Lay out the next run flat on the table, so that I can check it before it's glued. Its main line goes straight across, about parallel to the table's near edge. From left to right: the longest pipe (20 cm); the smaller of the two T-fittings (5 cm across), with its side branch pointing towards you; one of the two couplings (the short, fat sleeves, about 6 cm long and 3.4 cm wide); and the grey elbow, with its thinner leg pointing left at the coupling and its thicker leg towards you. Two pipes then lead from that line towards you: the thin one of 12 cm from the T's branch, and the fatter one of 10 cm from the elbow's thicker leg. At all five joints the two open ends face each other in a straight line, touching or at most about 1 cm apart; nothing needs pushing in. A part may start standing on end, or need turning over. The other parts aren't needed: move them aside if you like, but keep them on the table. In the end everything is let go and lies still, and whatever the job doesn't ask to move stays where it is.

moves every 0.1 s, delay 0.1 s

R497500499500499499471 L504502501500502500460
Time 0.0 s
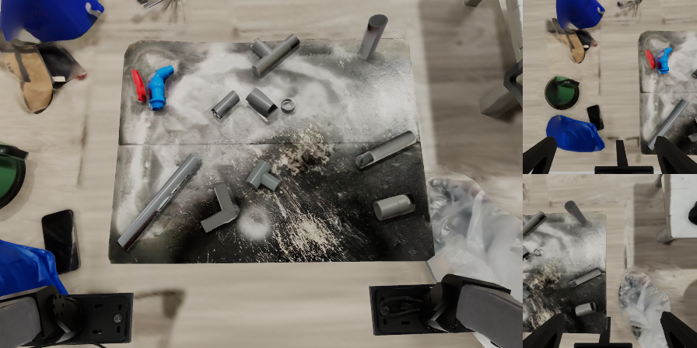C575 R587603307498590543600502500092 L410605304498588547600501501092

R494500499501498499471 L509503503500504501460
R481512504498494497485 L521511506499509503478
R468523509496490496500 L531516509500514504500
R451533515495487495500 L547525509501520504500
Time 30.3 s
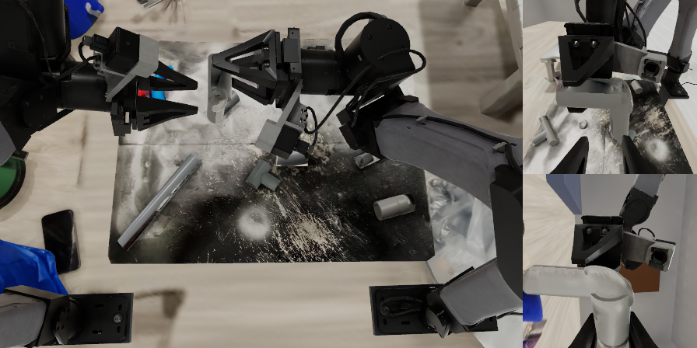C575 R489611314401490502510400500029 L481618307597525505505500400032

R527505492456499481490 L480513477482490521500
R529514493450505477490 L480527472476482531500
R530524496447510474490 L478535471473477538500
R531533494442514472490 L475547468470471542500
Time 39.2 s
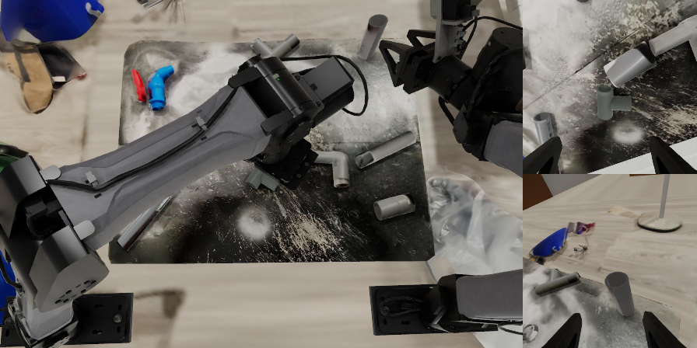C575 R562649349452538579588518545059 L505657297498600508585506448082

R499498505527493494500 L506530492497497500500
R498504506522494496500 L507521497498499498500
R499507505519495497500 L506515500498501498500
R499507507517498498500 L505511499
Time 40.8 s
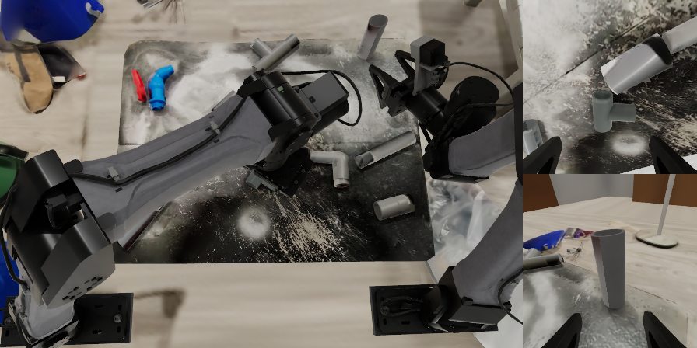C575 R562667351450524583586505550059 L504664296497600506586506449082

R499486503507499500500 L503506497
R499486503507499500500 L501503498
R499486503507499500500 L500502498
R499486503507499500500 L500502498
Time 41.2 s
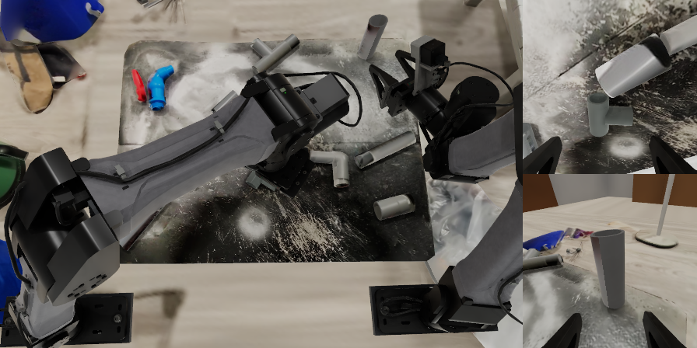C575 R563667351450524583587505550059 L505665296497600505586505448082

R499486503507499500500 L500501498
R499486503507499500500
R499486503507499500500
R499487503506499500500
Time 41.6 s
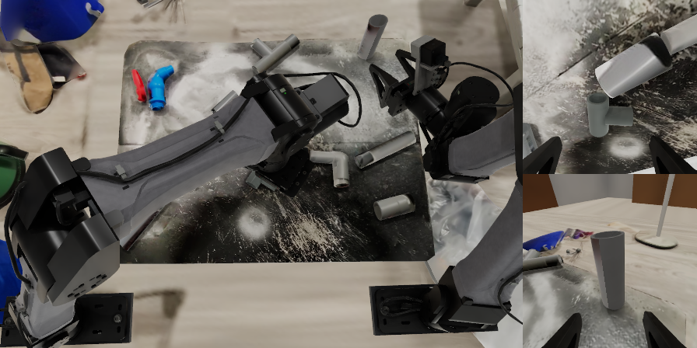C575 R563667351450523584587505550059 L505666296497600505586505448082

R499490502505499500500
R499493502503499500500
R499495501
R499496501
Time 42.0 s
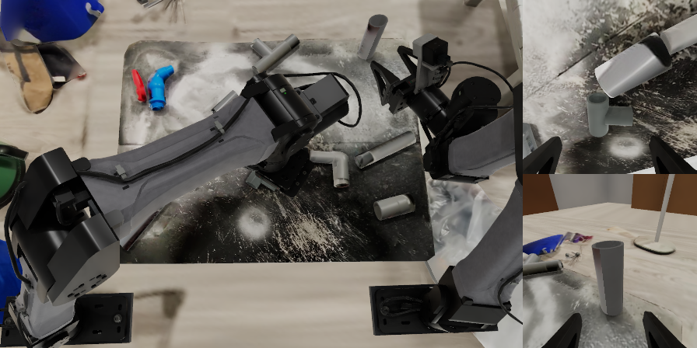C575 R563665351451520585587503550059 L505666295497600504586505448082

R499496501
R498496501
R499496501
R499496501
R499496501
R499496501
R499497501
R499496501
R498497501 L502499498500500499500
R499497501 L503497496501501498500
R499497501 L503506496500502499500
R499497501 L503512497
R499497501 L504517499
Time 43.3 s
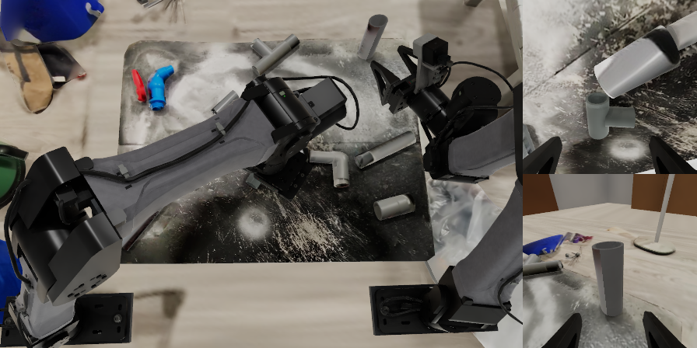C575 R563665351451520585587503550059 L504668295497600503585505448082

R499497501 L504522501
R499497501 L504521503
R499497501 L505519504
R499497501 L505513504
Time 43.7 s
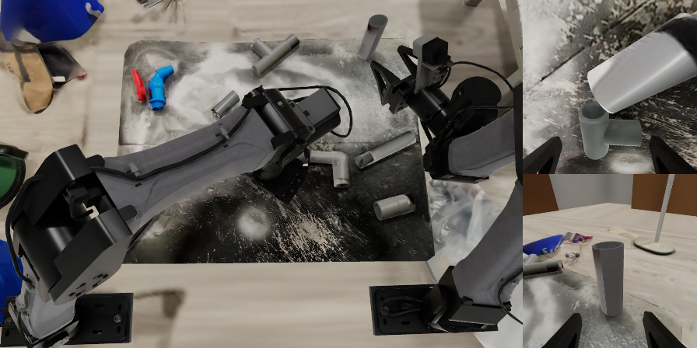C575 R563665351451520585587503550059 L503674294497600503585505448082

R499497501 L504508503
R499497501 L503504502
R499498501 L502502502
R500498502 L502501501
